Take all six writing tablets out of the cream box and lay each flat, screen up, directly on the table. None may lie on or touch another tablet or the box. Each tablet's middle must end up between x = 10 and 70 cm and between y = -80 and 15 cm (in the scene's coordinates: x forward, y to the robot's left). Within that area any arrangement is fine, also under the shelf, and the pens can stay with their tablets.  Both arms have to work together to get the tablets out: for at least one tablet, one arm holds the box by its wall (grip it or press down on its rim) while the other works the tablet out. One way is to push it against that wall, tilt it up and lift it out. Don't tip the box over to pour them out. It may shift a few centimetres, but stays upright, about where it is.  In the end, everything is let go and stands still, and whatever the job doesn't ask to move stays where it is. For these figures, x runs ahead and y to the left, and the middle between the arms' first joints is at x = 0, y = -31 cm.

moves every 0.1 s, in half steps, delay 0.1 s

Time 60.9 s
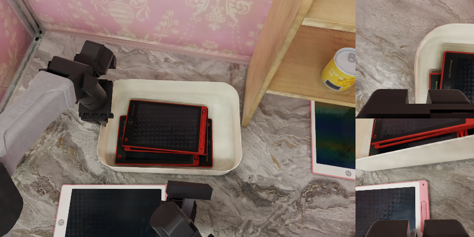C565 R491691272470577557593536501000 L452680331500597524600501498002

R524484489499502496500
R512468500507502503500
R505456505512502508500
R503448506512502510500
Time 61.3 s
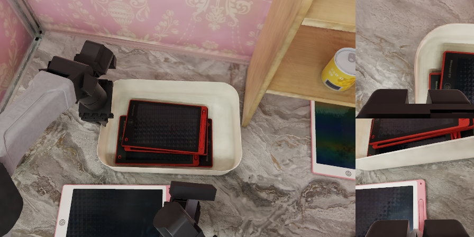C565 R493688271471577557594535501000 L452680331500597524600501498002

R507464503509502506500
R508482500507502503500
R510496498
R511500496
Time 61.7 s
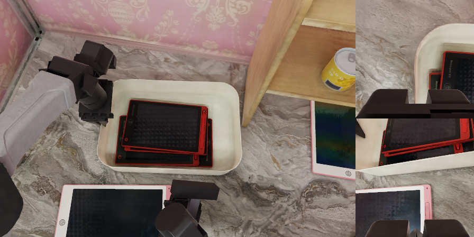C565 R492683272468574560592538502000 L452680331500597524600501498002

R511500496
R511500496
R511502496
R511506496
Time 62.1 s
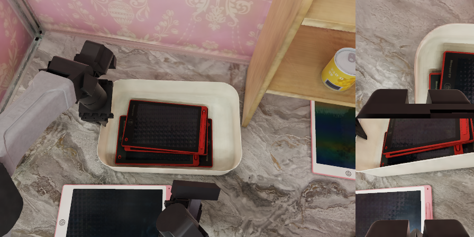C565 R492682272468573560592539503000 L452680331500597524600501498002

R508506498
R504504499
hold
hold
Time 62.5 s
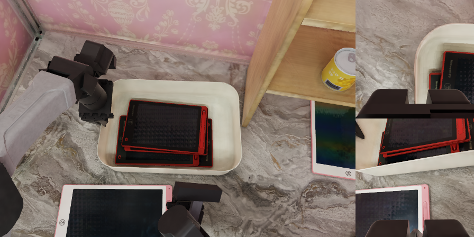C565 R494683272469573561593538502000 L452680331500597524600501498002

R506476511500498498500
R511450524501496496500
R523418565504496489500
R518384606510494490500
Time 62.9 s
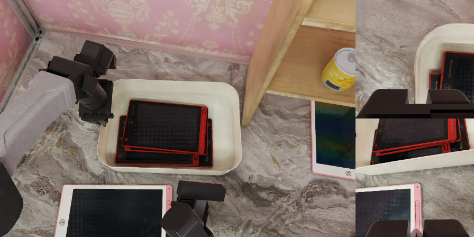C565 R498682272474577559595532500000 L452680331500597524600501498002

R522386636512496488531
R529414643509496482531
R537474642501496475536
R543514640495496474515
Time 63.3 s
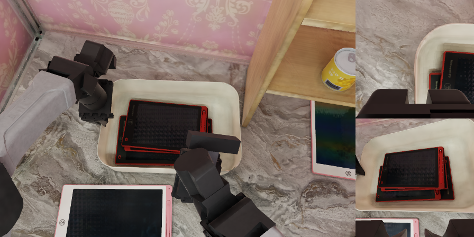C565 R505662294481574565597526499033 L452680331500597524600501498002

R545542640494496477506
R543552640496498480500
R534562622497498482500
R526568603495498485500
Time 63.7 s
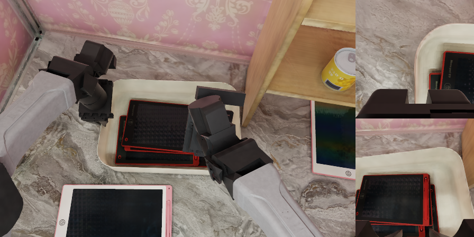C565 R514666317492576565599514496044 L452680331500597524600501498002

R509570569493496487500
R501566549494496489500
R495548527495498493500
R495532517
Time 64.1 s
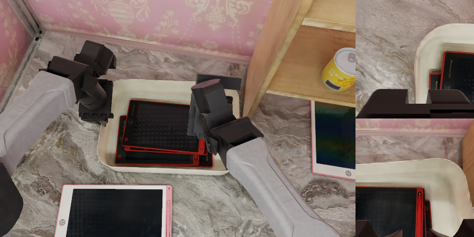C565 R517674328496577564600509496044 L452680331500597524600501498002

R494520511
R494518511
R496520511
R494520509
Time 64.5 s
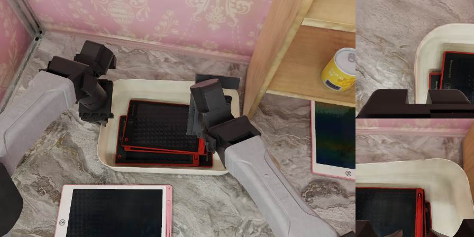C565 R517675329496577563600508496044 L452680331500597524600501498002

R497522505
R498518500
R498510500
hold
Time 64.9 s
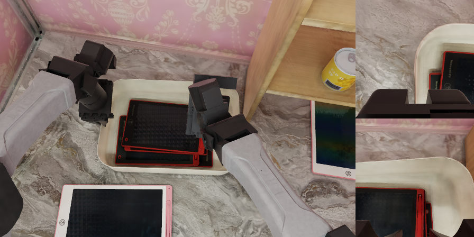C565 R517678329497578562600507496044 L452680331500597524600501498002

R498496502
hold
hold
hold
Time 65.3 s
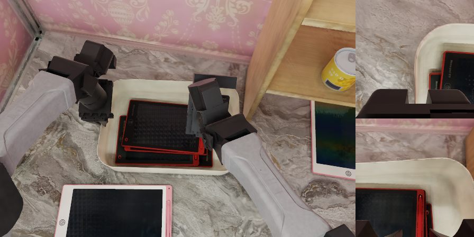C565 R516678330497578562600507496044 L452680331500597524600501498002

hold
R500524498
R500548498
R501558496
R506572480491498496500
R508568480489498496500
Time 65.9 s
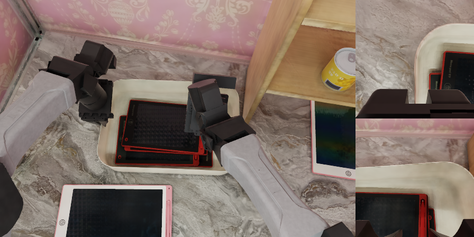C565 R516680332496576565600509497044 L452680331500597524600501498002

R507554482491500496500
R506554478489500496500
R507558474487500494500
R503554475487500496500
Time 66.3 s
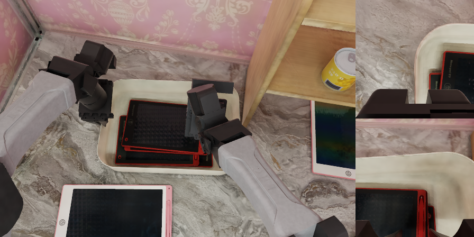C565 R516685331497578563600507497044 L452680331500597524600501498002

R499546476489502496500
R484536479491502498500
R470534479491504498500
R453534480493504497500
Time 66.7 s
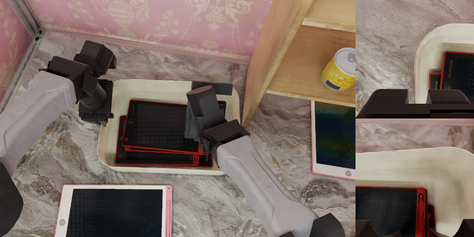C565 R516687331498578562600506496044 L452680331500597524600501498002

R439534481494502499500
R431534479492498502500
R431536479492498502500
R446520484497498505500
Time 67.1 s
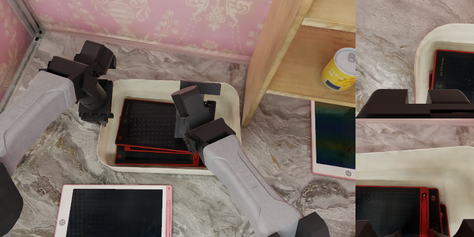C565 R509687331499578562600505495044 L452680331500597524600501498002

R461504489499498506500
R475478499506498509500
R481454510512498512500
R494442509512496508486
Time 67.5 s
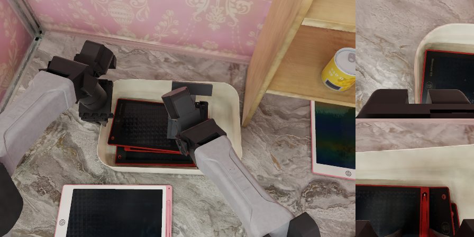C565 R505686331498577563600506496044 L452680331500597524600501498002

R511436502509496502486
R537442493502496498476
R554446486497496494482
R555448487499498496481
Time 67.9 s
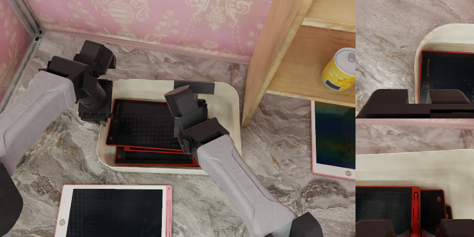C565 R508685331500578563600503497010 L452680331500597524600501498003

R553456492500500498500
R535464489
R515470485
R503472483
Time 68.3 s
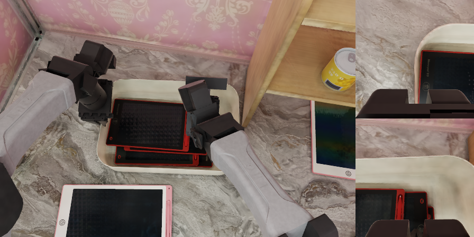C565 R515683332503579562600500496000 L452680331500597524600501498003

R499470484
R499466486
R500466488503498506500
R498466492505498505500
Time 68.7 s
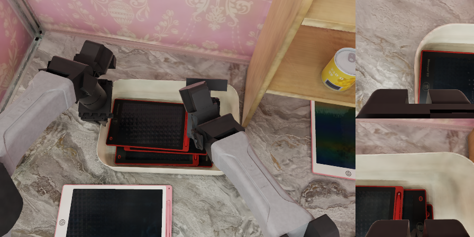C565 R516683330502579561600500496000 L452680331500597524600501498003

R497474496
R498488500
hold
R500508500
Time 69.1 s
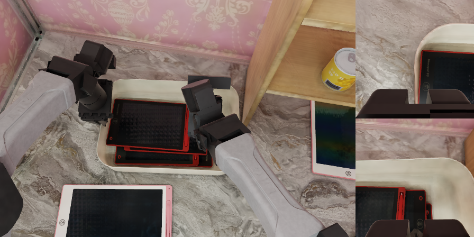C565 R516678330501578563600502497000 L452680331500597524600501498003

R500508500
R500506500
R500504500
hold
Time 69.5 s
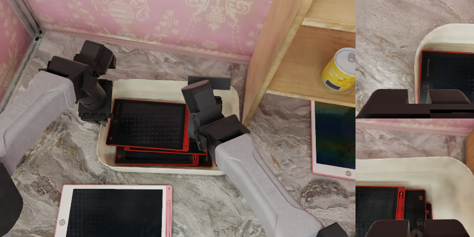C565 R516679330501578563600502497000 L452680331500597524600501498003

hold
R496512503
R493520503
R489532504498502500500
R488546500
R490554500494502499500
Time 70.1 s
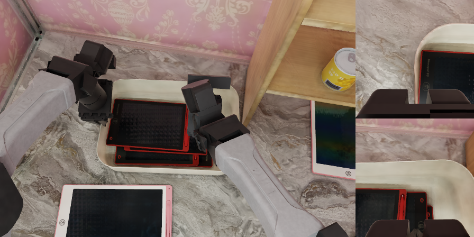C565 R515678331500576564600503497000 L452680331500597524600501498003

R491562498493502497500
R493568493491502496500
R494568489489502496500
R493564487489502496500
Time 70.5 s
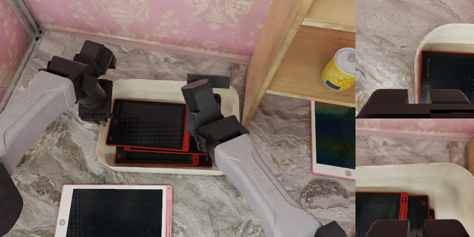C565 R515679332499575566600504497000 L452680331500597524600501498003

R494558489489502496500
R494554491491502496500
R492554491491502496500
R492552491491502496500
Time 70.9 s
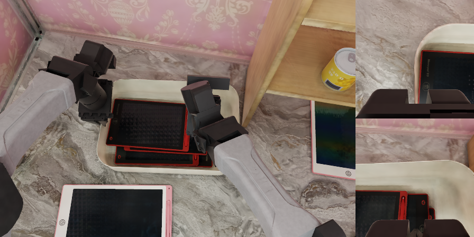C565 R515681332499576565600504497000 L452680331500597524600501498003

R494544491491502498500
R497522496
hold
R502494502
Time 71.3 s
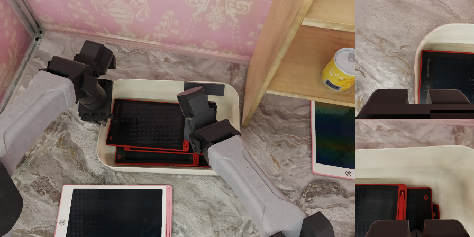C565 R514687330501579562600502496000 L452680331500597524600501498003

R500494502
R500494502
R500494502
R500494502
R500494502
R500494502
R500494502
R500494502
R501508496497500496500
R500520490493500495500
R495520493493500497500
